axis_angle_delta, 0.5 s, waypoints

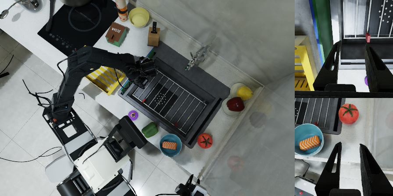R 265 -290 433, 75 27 -61, 34 -94 0, 23. L 368 213 304, 17 4 -99, 21 -98 0, 31. Camera 218 -44 1320, 12 15 -98, 78 -62 0

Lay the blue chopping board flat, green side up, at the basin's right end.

right position: 0.0 0.0 0.0; rotation: 0.51 -0.24 0.83 0.1; gripper: 2.4
left position: 1.9 5.5 0.6; rotation: 0.06 -0.88 0.46 6.1; gripper: 3.2
